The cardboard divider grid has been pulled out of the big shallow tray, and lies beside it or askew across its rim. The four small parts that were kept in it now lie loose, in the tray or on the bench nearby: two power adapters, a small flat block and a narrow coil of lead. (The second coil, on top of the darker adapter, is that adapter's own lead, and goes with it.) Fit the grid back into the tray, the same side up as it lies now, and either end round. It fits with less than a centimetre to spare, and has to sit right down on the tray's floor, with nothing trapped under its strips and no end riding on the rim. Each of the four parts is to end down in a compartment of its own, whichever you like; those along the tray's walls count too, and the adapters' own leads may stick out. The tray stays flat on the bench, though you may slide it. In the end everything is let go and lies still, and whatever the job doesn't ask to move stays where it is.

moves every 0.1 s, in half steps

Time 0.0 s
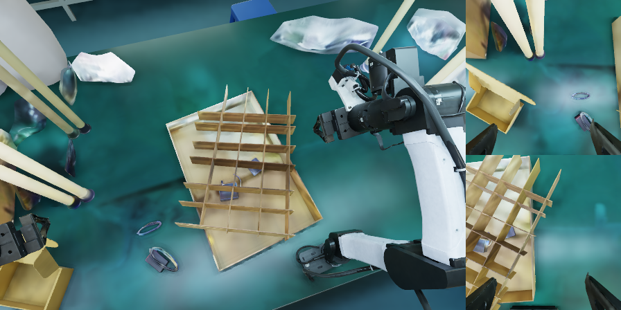C565 R560627332484588544594501534092 L394626268485587547594498535092

R491506501500502500500
R485510500498504499500
R463524502496510499492
R445532504496518499492
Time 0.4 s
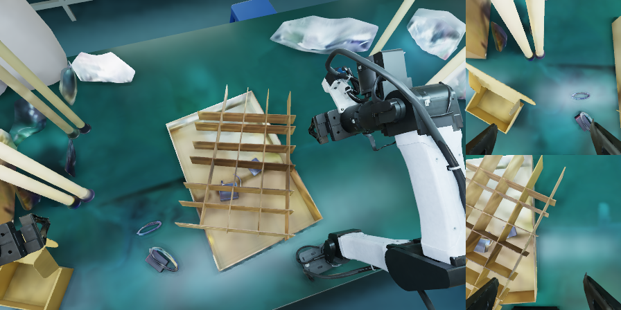C565 R555630332484589543594500534086 L394626268485587547594498535092

R421552503492528499487
R410564505490538498491
R399574510488546497486
R397578511488550497489
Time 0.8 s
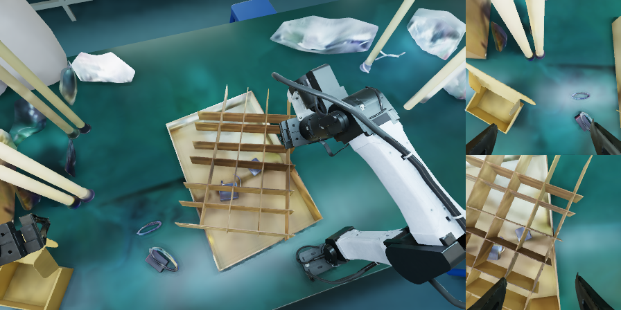C565 R537641332490592538597500526068 L394626268485587547594498535092

R394576512491554496485
R394576512491554496490
R393570514494554498486
R389554521499552502490
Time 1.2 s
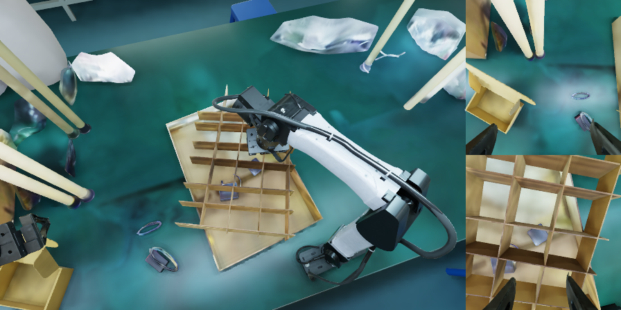C565 R518658331503596528600495507049 L394626268485587547594498535092

R401536523504546506489
R415528520504540506494
R442514516504530506495
R458504514505524504500
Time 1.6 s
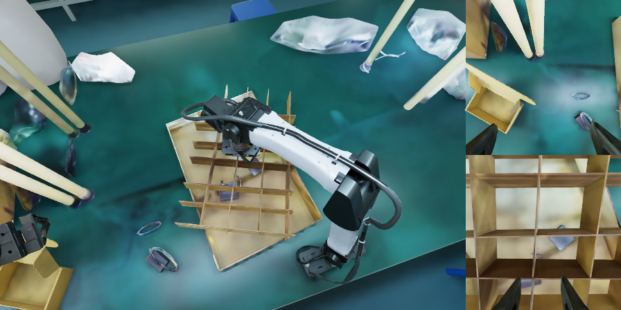C565 R506666333507596526599495491039 L394626268485587547594498535092

R476494512505516504500
R485488511507510503500
R490486509507506503500
R492486510507504503500
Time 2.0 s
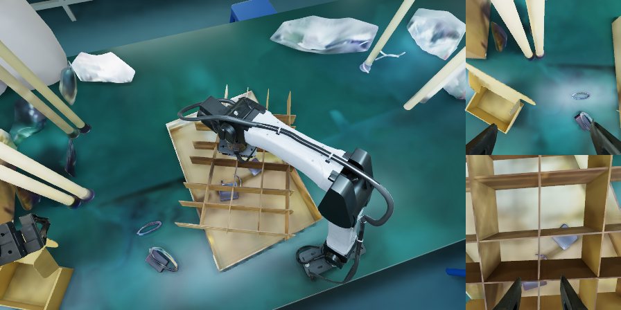C565 R504666333508596525599495486039 L394626268485587547594498535092

R492486510506502502500
R493486508506502500500
R493488508
R496496505
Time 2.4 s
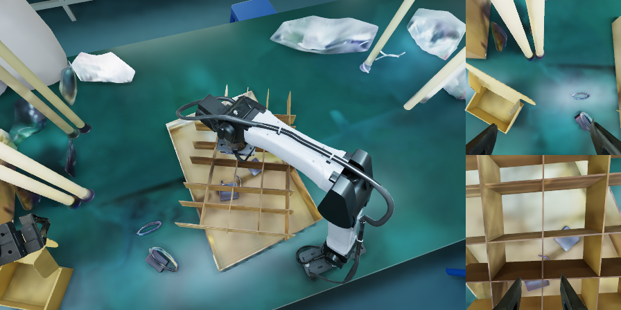C565 R503664334507596528599497485039 L394626268485587547594498535092

hold
hold
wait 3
R505508498
R509516495
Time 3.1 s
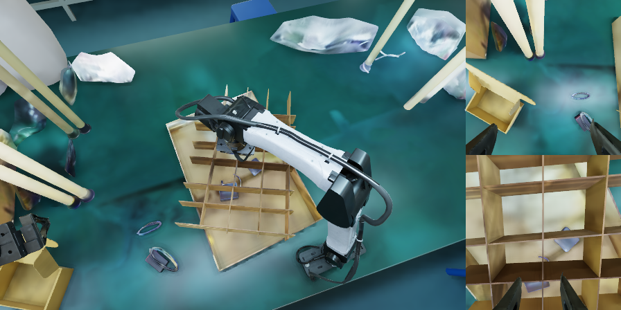C565 R503665334508596528599496485039 L394626268485587547594498535092

R514538492
R517556496
R515558500
R511554504
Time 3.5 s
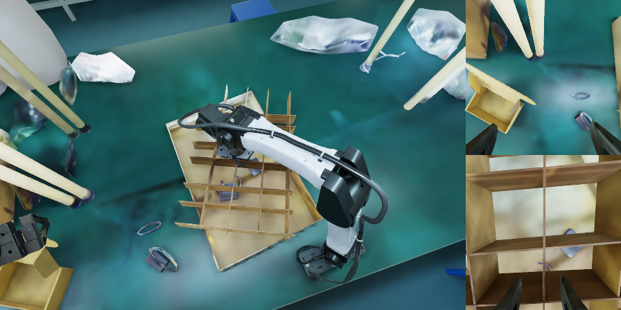C565 R503674335508596528599497485039 L394626268485587547594498535092

R509542504
R509536504
R513528501
R513524499
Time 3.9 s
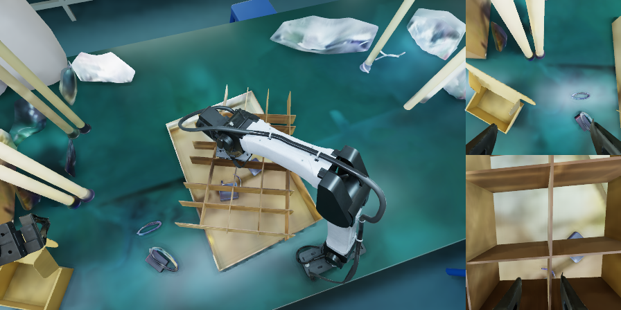C565 R502676335506595530599498485039 L394626268485587547594498535092

R516522498
R513520499
R513520499
R515520500
R513516499
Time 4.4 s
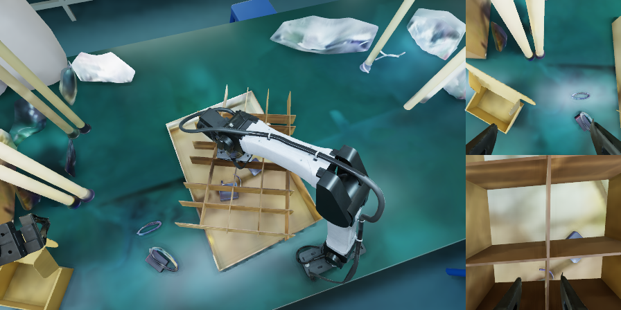C565 R503678335508596529599497485039 L394626268485587547594498535092

R510510502
R504504501
hold
hold
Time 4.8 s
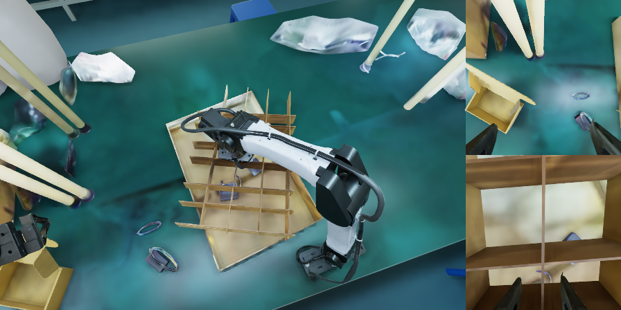C565 R504679335508596528599496486039 L394626268485587547594498535092

hold
R501500498499500502462
R501500498499500502462
R500498500499500502487
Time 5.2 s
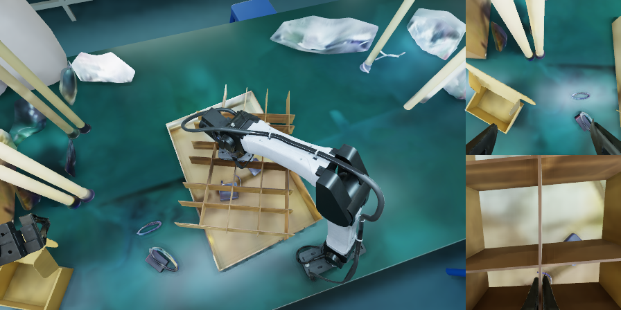C565 R503679336508596528599496485003 L394626268485587547594498535092

R500498496
R500498496
R500498496
R496474500502500505498
R489450506505500509498
R504438501503498508498
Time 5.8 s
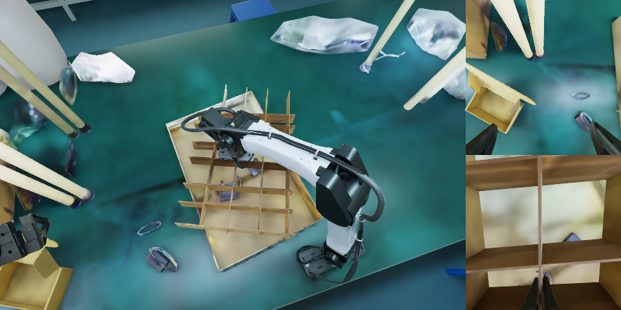C565 R504678335508596528599496486003 L394626268485587547594498535092

R521428495502496505498
R554434515504488506498
R580442536505480509498
R605456554508474507498
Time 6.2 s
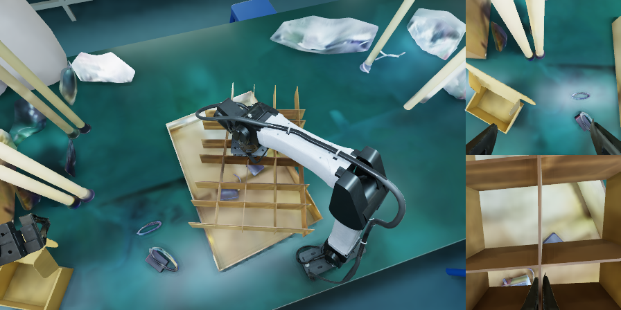C565 R515674337507597525599495490003 L394626268485587547594498535092

R609466562509466506498
R609470556507460505498
R611472550507456505498
R610470548507454503498
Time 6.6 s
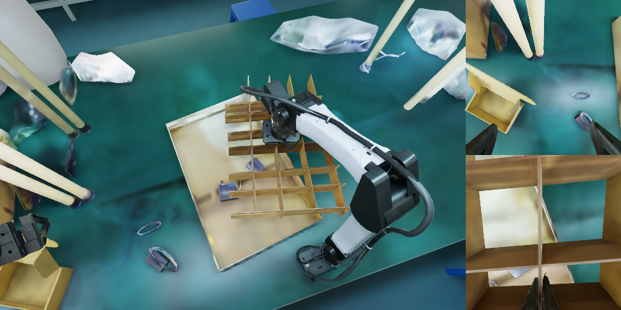C565 R536673347502597525600497502003 L394626268485587547594498535092

R610470548509452504498
R608470549509452504498
R609470549509452504498
R609470549509456504498
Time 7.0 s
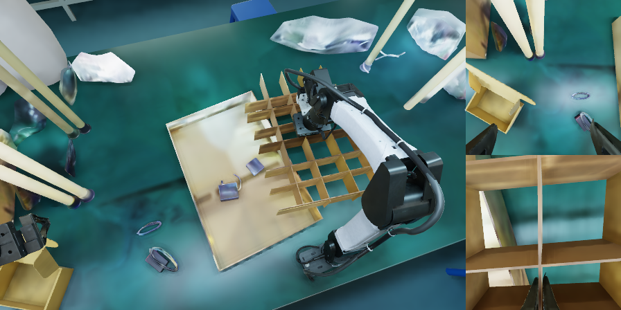C565 R558673353497597523598499518003 L394626268485587547594498535092

R606470552511460504498
R606472559512466503498
R608478558512470503498
R597496553510476502498
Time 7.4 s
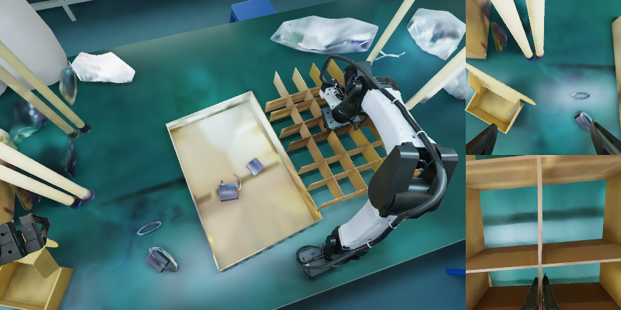C565 R579674359493597523596500529003 L394626268485587547594498535092

R586514549510480502498
R547538538510484502498
R517552533512488503498
R497562518509490504498
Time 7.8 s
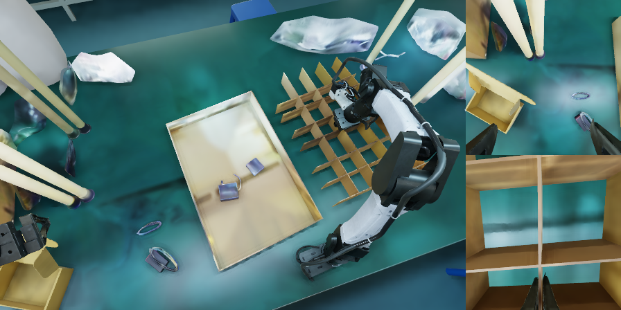C565 R588682364492596526594499534003 L394626268485587547594498535092

R490576503500494504498
R493566502
R496550505
R496532509
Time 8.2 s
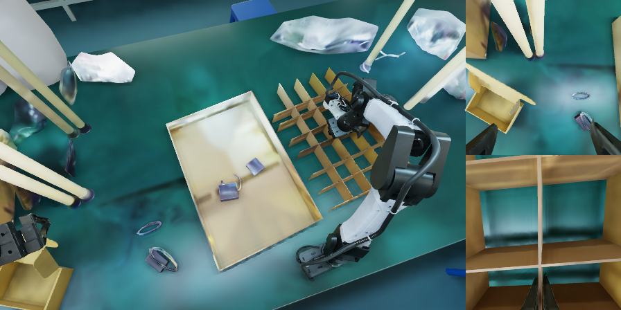C565 R588693364491596525593500536003 L394626268485587547594498535092

R496524509
R495516507
R496510505
R497508503
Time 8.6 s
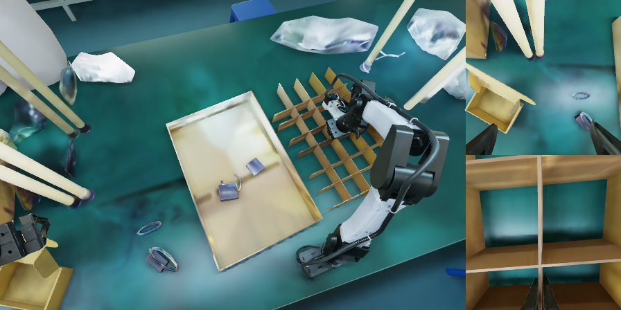C565 R588695364491596527593499536003 L394626268485587547594498535092

R497508503
R497508503
R495508502
R495506502
R496506500
R497504501
R497504501
R497504501
R497504501
R497504501
R497504501
R497502501
R497502501
hold
R497502501
R497502501500500500536
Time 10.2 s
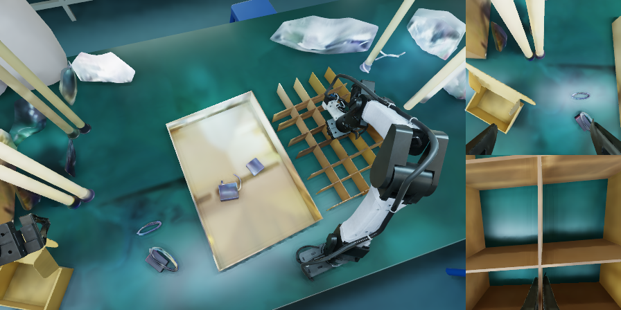C565 R588695365490596527593500537010 L394626268485587547594498535092

R497504501500500500536
R500498500502500501521
R503494497
R505494498
R505494498
R506468507506502496500
R509440516513502494500
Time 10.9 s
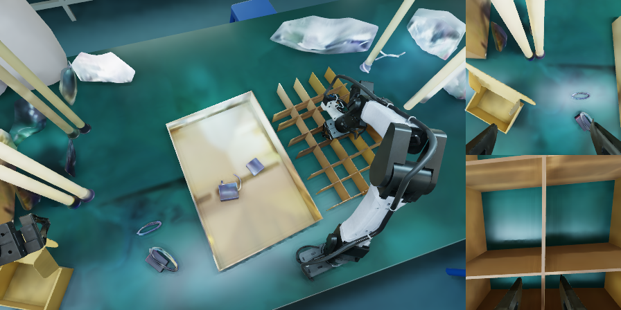C565 R587696365488596526593501537037 L394626268485587547594498535092

R510410513513502494500
R512380509515502495500
R488384493513498494500
R463402475510494495500
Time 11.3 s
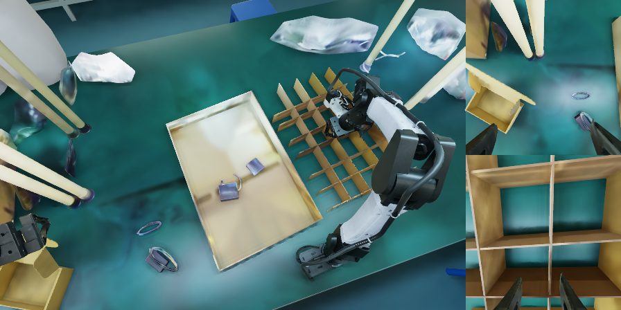C565 R586686360488596523593503537037 L394626268485587547594498535092

R422434463508490497510
R387460460508486497510
R365476449507484498511
R367478450509486499507
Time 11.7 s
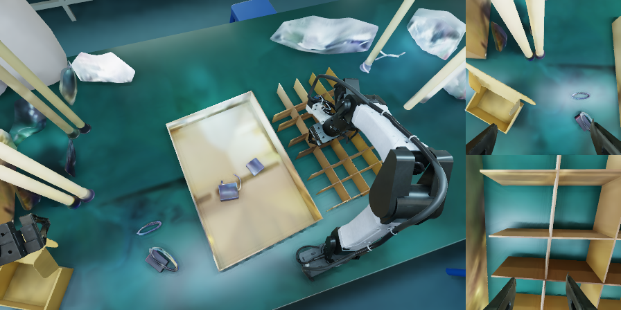C565 R567683351486597521588503547052 L394626268485587547594498535092

R370474449510488497509
R370474449510490497506
R370476449509492499509
R372478448511494500507
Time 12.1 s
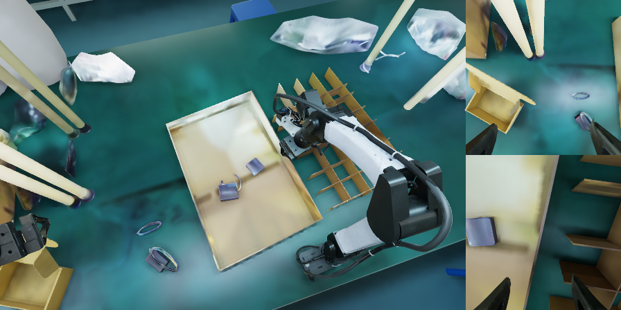C565 R544682340485597519582502557064 L394626268485587547594498535092

R375480451510494502509
R378480450510494502506
R404498466510498502506
R426516482510502502500
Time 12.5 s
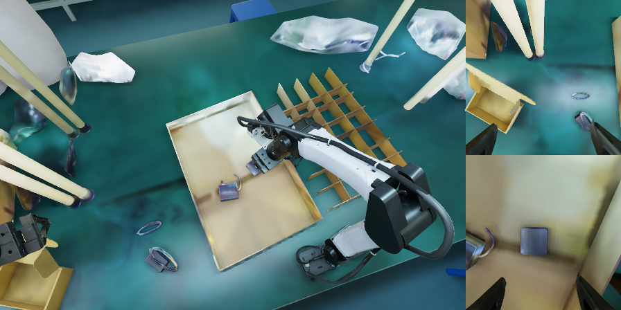C565 R524682332482596521577501563073 L394626268485587547594498535092

R461526495506504500500
R483532500501506496500
R494518504
R494504504
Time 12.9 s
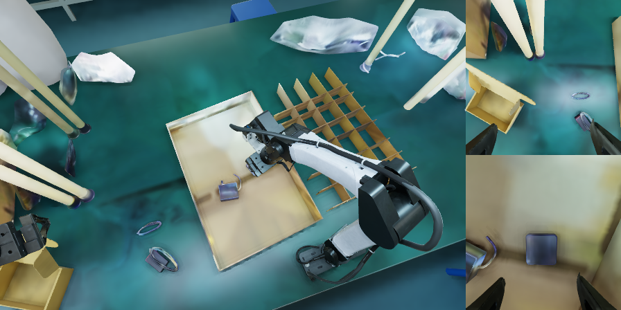C565 R521687331483596520579501561074 L394626268485587547594498535092

R492498503
R492496503506500500500
R492496503
R494494504
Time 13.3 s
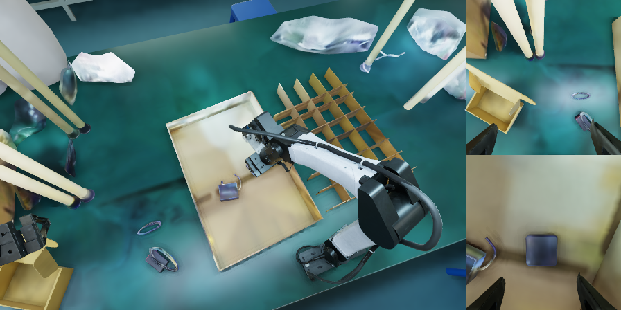C565 R521688331483596521579500561074 L394626268485587547594498535092

R494494504
R497494503
R497494503
R499494502
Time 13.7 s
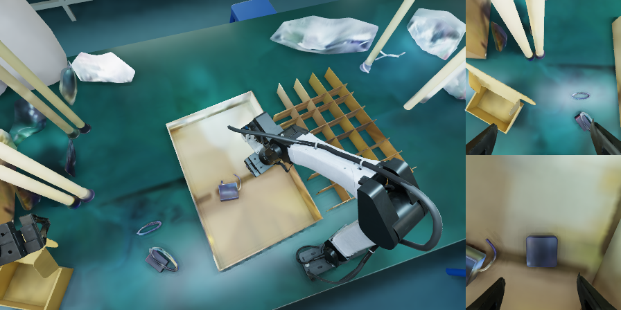C565 R521688331484596522579499561074 L394626268485587547594498535092

R499496502
R499496502
R499496502
R500496500
hold
R500496500
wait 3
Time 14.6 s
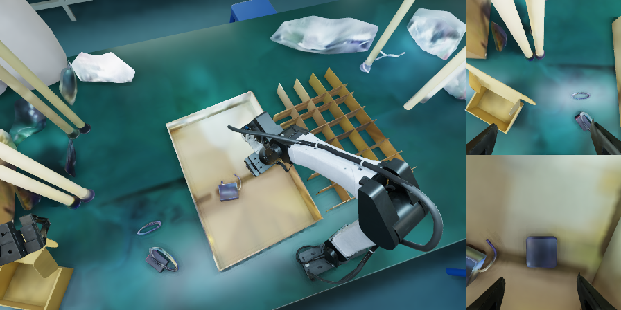C565 R521687332483596523579499561074 L394626268485587547594498535092

hold
hold
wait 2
R502508494
R506516490
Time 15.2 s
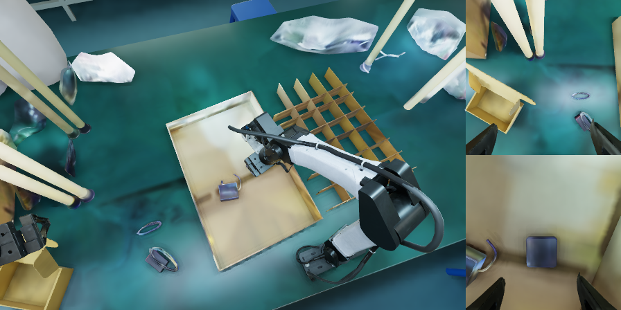C565 R521688331483596523579499561074 L394626268485587547594498535092

R503538493
R500556496
R495566502
R495574502493500495500
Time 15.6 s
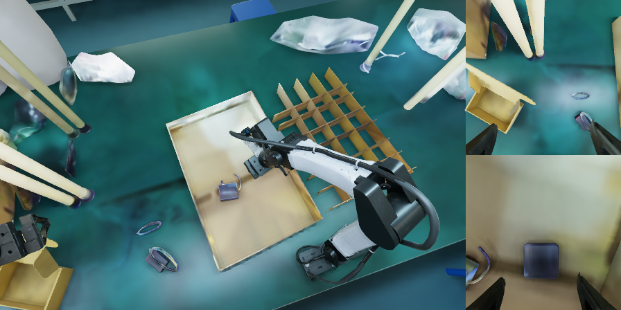C565 R520693333480594526579499561074 L394626268485587547594498535092

R495568502491500494500
R496556500491500494500
R496538499493500495500
R500528496493500495500
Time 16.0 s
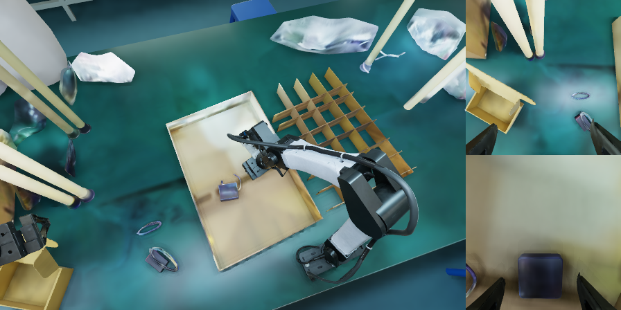C565 R519699333482595525579499561074 L394626268485587547594498535092

R500522496495500496500
R500520496495500496500
R500520496495500496500
R500520496495500496500
R499516497
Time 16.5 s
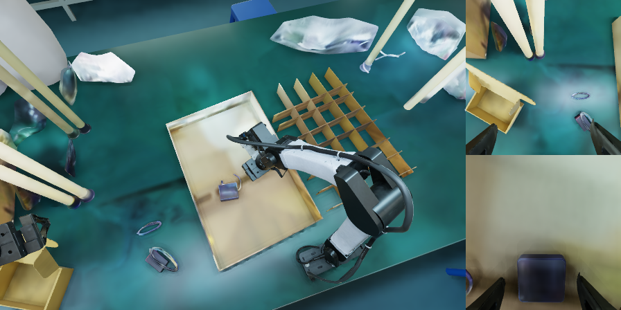C565 R519701333483596523579499561074 L394626268485587547594498535092

R500506500
hold
hold
hold
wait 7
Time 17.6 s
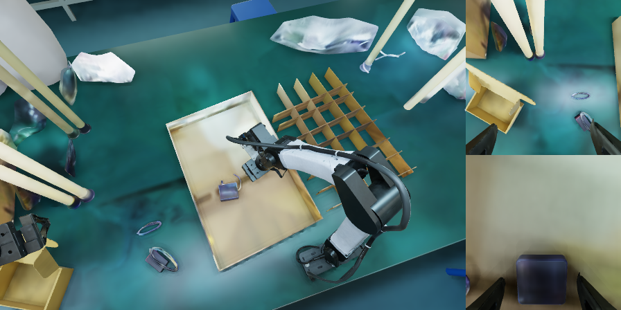C565 R519702333483596523579499561074 L394626268485587547594498535092

R499498504500500500460
R499498504500500500460
R497498503500500500460
R497498501499500502460
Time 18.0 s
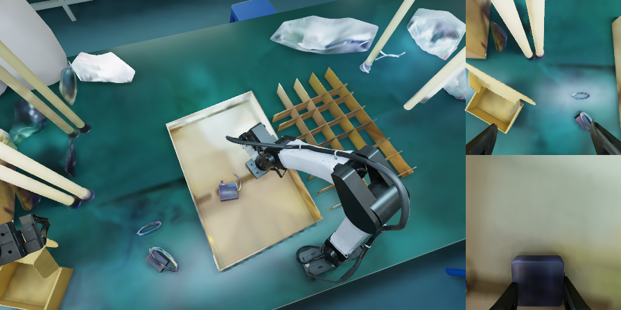C565 R520702333484596523579498561043 L394626268485587547594498535092

R497496501499500502460
R497498501499500502460
R493472508504500506490
R488448515510500508490
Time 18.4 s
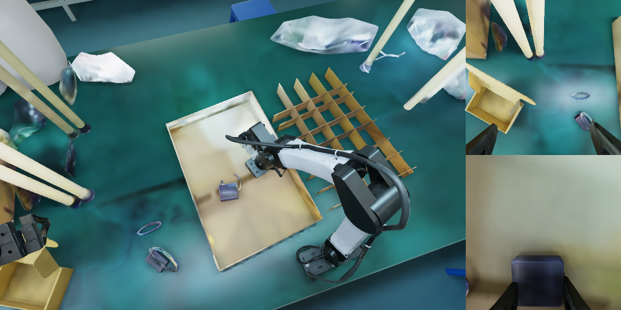C565 R519701333484596523579498561043 L394626268485587547594498535092

R506436491505500504490
R526430467501502503490
R559444448501520503490
R586468435501538503490
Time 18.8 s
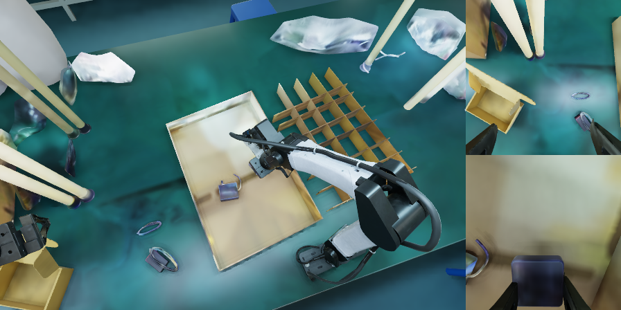C565 R523691328483595525581499558043 L394626268485587547594498535092

R595506432498544499490
R590528447498546499490
R561548477499534497490
R537556493501522498490
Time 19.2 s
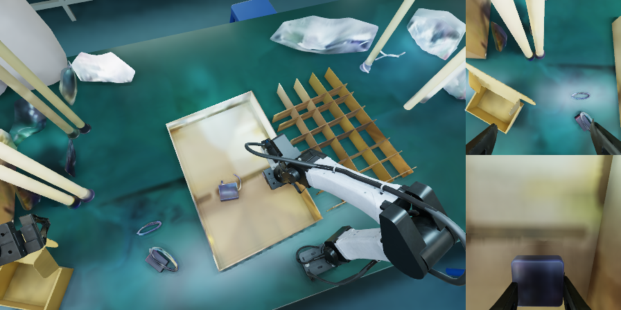C565 R532694322486595527590501543043 L394626268485587547594498535092

R522552498500514496490
R525552491496510494490
R526538489496506494490
R524524488496504494490
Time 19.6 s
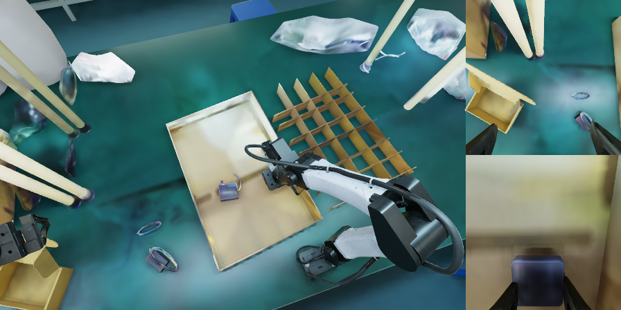C565 R533699322487595528591501541043 L394626268485587547594498535092

R523518490496504494490
R523518490498504495490
R523516492498504495490
R523516492498504495490
R518512492498504495490
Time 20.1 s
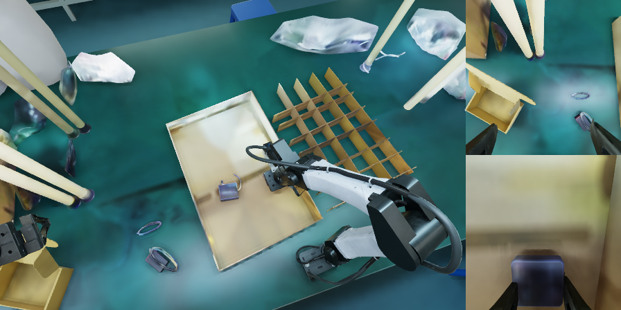C565 R534701322489596527592500540043 L394626268485587547594498535092

R510508495
R505504498
hold
hold
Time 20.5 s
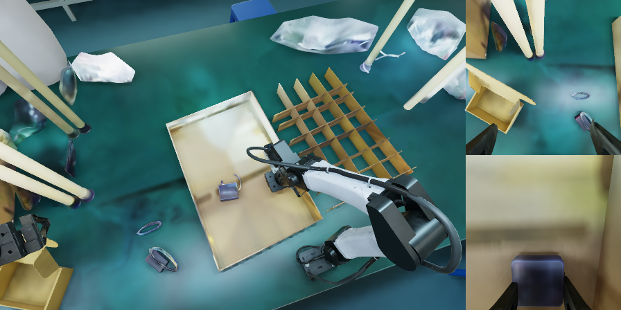C565 R535701321490596527592499539043 L394626268485587547594498535092

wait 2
R500500500500500500521
R500500500500500500521
R500500500500500500518
hold
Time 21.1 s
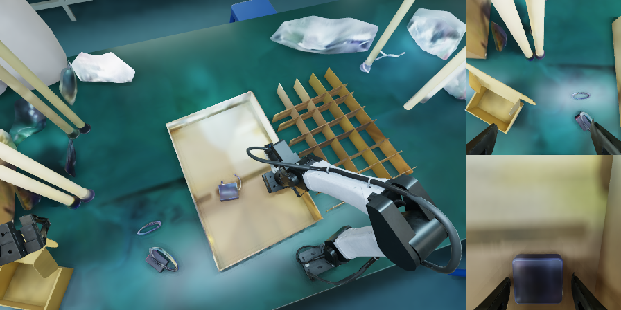C565 R535701321490596527592499539062 L394626268485587547594498535092

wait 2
R492472510505500504500
R486446520510500508500
R485412516512500509500
R483382517515500512500
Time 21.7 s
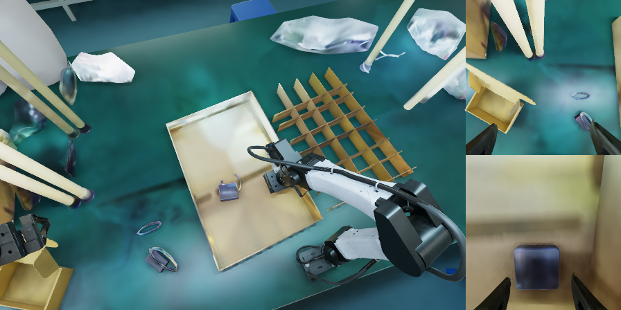C565 R536696320491596526592498538062 L394626268485587547594498535092

R468394505511480511500
R454424491506460507500
R433460480503434508505
R413478475505414510505
